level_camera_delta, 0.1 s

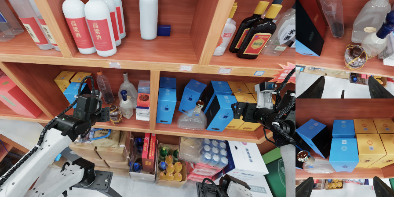R 408 418 338, 10 54 84, 99 -1 -11, 94. L -239 525 400, -2 64 76, 100 3 0, 71. Camera 734, 0 73 68, 100 0 0

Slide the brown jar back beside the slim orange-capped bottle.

L504513508506483498490
